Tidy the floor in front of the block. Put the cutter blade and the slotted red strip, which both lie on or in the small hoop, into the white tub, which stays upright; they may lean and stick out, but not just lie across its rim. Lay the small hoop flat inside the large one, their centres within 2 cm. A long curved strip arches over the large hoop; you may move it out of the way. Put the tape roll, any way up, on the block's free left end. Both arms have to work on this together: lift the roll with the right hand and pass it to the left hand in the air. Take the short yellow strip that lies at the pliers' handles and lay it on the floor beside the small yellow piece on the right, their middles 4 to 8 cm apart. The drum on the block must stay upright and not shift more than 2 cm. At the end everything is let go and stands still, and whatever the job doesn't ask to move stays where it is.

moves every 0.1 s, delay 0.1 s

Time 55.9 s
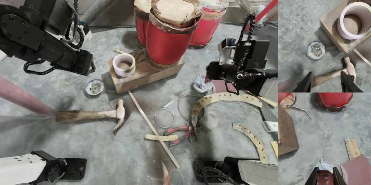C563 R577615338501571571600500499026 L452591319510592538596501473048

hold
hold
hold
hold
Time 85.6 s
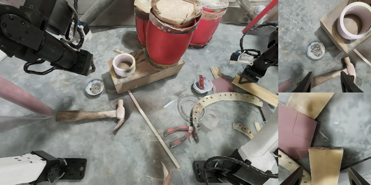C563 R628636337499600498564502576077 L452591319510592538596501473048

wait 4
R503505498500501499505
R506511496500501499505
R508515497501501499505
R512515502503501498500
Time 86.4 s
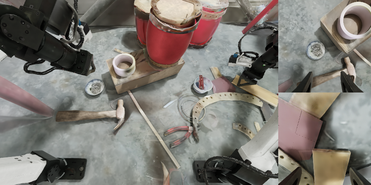C563 R627639334497600494565506576082 L452591319510592538596501473048

R512513507505500497500
R510513509505499497500
R507510509504499498500
R507509508504499498500
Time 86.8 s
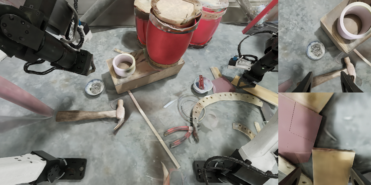C563 R628641334498600495565505576083 L452591319510592538596501473048

R506508507503500498489
R506508507503500498489
R506508506503500499485
R504507503501500499491
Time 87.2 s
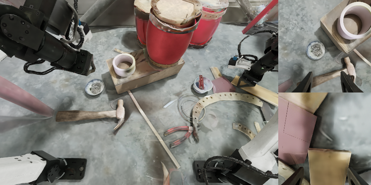C563 R629642335500600498565502576072 L452591319510592538596501473048

R503507502501500500489
R501506500500500500493
R500503499
R499499497
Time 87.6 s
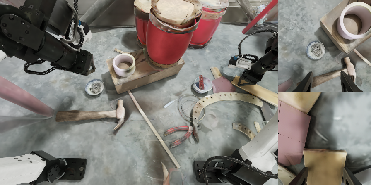C563 R630642336501600499565500576060 L452591319510592538596501473048

R497499494499497501500
R495498491499494501500
R494499488499492501500
R492499485498492501500
R490499482497491502500
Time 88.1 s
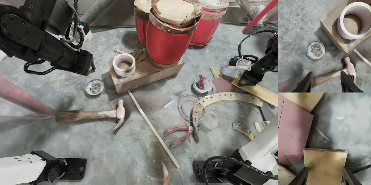C563 R630642335502600501561498579059 L452591319510592538596501473048

R490499482497491502500
R491500485497493502500
R491502485496494502500
R492502486496496503500
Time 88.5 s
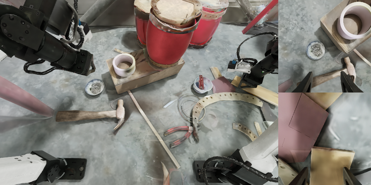C563 R629642333503600503555496584059 L452591319510592538596501473048

R492502487495498503500
R491502487495499503508
R491501487495500504508
R492502488495500503513
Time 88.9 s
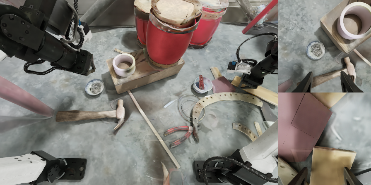C563 R629642332503600503553496585064 L452591319510592538596501473048

R493502490495500503508
R494502491496500503505
R495502493497500502500
R495502493497500502500
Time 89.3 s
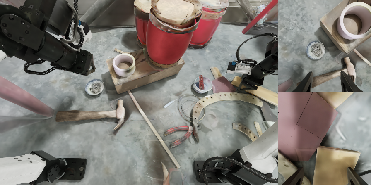C563 R628642331502600501553498585073 L452591319510592538596501473048

R495502493497500502500
R495502493497500502500
R495502493497500502500
R495502493497500502500
R495502493497500502500
R495502493497500502500
R495502493497500502500
R495502493497500502500
R495502493497500502500
R495502493497500502500
R496498495497500502500
R498494498497500502500
R501491502497504502506
R504488506497508502506
R506489510498512502510
R507488511499516501507
R504490507499513501500
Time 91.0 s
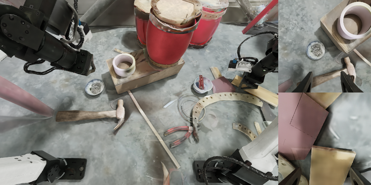C563 R630641334501600500557500582084 L452591319510592538596501473048

R501491503499510501500
R499492500499507501500
R500492501499505501500
R500492502500504501500
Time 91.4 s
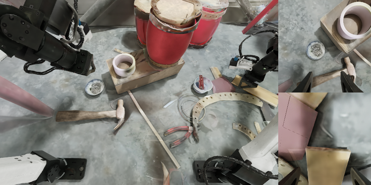C563 R630641334500600498562501578085 L452591319510592538596501473048

R501492503500504500500
R500493502501503500500
R500496501
R499498500
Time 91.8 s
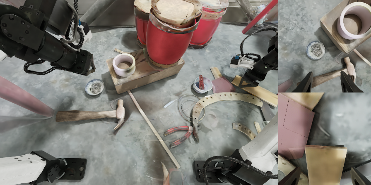C563 R631639335500600498564501577085 L452591319510592538596501473048

R500498501
R500498501
R500498502
hold
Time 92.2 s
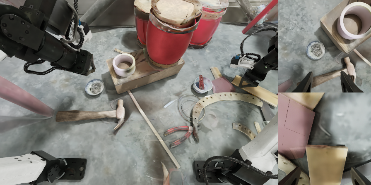C563 R630639335500600498565501576085 L452591319510592538596501473048

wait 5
R500503501
R501507501
R501511501
R501515501
R501519500
R501521499
R500519499
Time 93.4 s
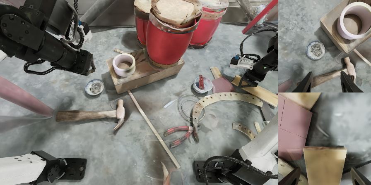C563 R631640335501600499565500576085 L452591319510592538596501473048

R500517499
R499515498499499501487
R499514498498499501487
R498514497498499501484
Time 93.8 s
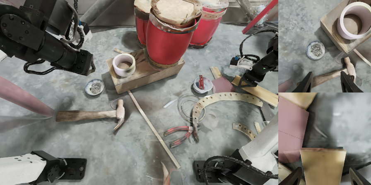C563 R631641336501600500565499576074 L452591319510592538596501473048

R498514497498499501491
R499512498499500501489
R499509498499500501491
R499508498499500501492
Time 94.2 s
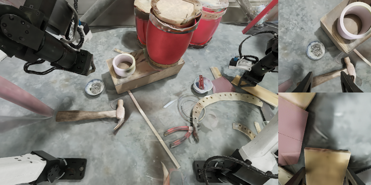C563 R631643335501600500565500576067 L452591319510592538596501473048

R499508498499500501493
R499506498
R499504498
R499502498
R499500498
R499500498
R499500498
R499500498
R499500498
R499500498
R499500498
R499500498
R499500498
R499500498
R499500498
R499500498
R499500498
R499500498
R499500499499500501514
R499500500
hold
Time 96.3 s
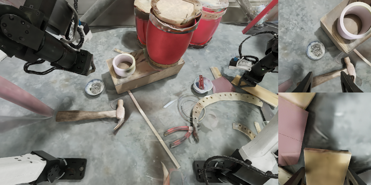C563 R631644335500600498565501576074 L452591319510592538596501473048

R501494504501499499493
R501495504502499499493
R501496504
R499496501
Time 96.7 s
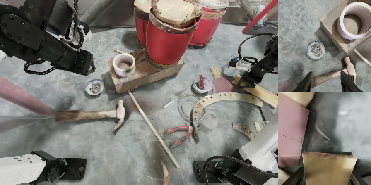C563 R631644334499600497565503576073 L452591319510592538596501473048

R497496499501497499500
R495496497501496499500
R494496495501495499500
R494496495501496499500
R494496495501497499500
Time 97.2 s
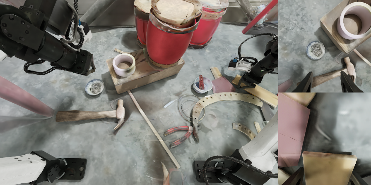C563 R631644334499600498564502577073 L452591319510592538596501473048

R494495495
R494495495
R495495495
R495495495
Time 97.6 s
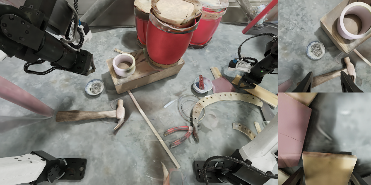C563 R631644334500600499564501577073 L452591319510592538596501473048

R496495496
R497495498
R498495500
R499496501
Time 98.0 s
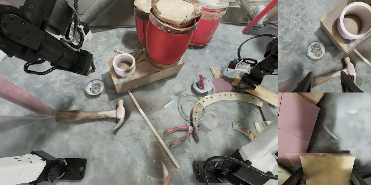C563 R630644333500600498563501578073 L452591319510592538596501473048

R499496501
R499496501
R499496501
R500496502
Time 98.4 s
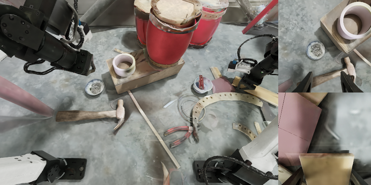C563 R630644332499600498563502578073 L452591319510592538596501473048

R501496503
R502496503
R503497504
R503497504
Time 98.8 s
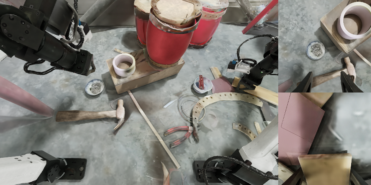C563 R629644332499600497562503578073 L452591319510592538596501473048

R503497504
R502489503
R501481502
R499470494502504499504
R496462487502509500505
R492457467504521502500
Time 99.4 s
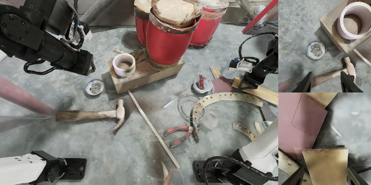C563 R629637331500600499563501578076 L452591319510592538596501473048

R487460447505532504500
R483464435506540507500
R488464437508545507500
R490470451508542506500
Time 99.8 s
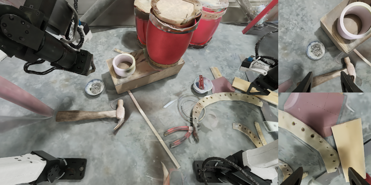C563 R623624314498600503580499560077 L452591319510592538596501473048

R491477461507537506500
R493490479504525506500
R496500491502516506500
R500506500501510505500
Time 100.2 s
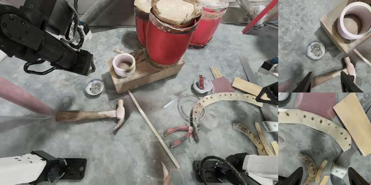C563 R621614301499599511595497532077 L452591319510592538596501473048

R501507501500507504500
R501507501500506504500
R502506502500505503500
R502506501500504503500
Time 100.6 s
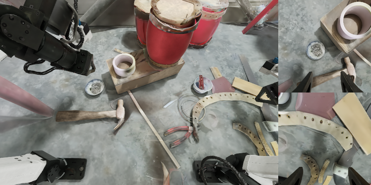C563 R620614301498599512596499529077 L452591319510592538596501473048

R501506502500502502500
R501506502
R501505502
R502503502
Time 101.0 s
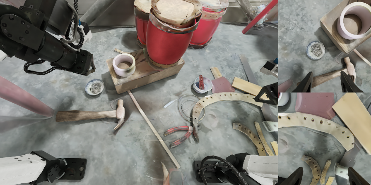C563 R620615301495599511597501526077 L452591319510592538596501473048

R502501502
R502500502
R502500502
R502500502
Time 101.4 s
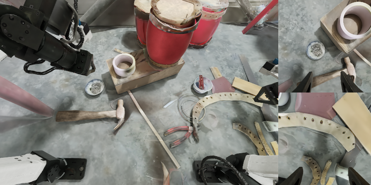C563 R621616301496599512597501526077 L452591319510592538596501473048

hold
hold
hold
hold
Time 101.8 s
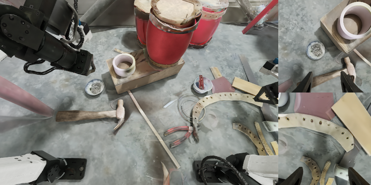C563 R621616302496599512597501526077 L452591319510592538596501473048

hold
hold
hold
hold
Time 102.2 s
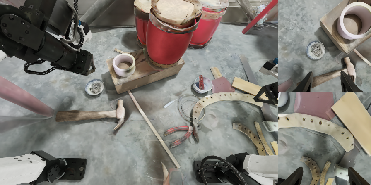C563 R621616302496599512597501526077 L452591319510592538596501473048

hold
hold
hold
hold
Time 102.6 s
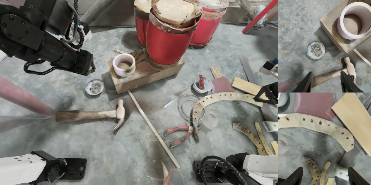C563 R621616302496599512597501526077 L452591319510592538596501473048

hold
hold
hold
hold
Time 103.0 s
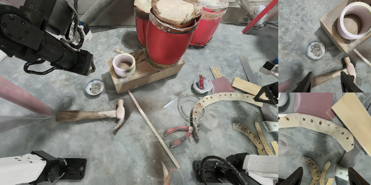C563 R621616302496599512597501526077 L452591319510592538596501473048

done
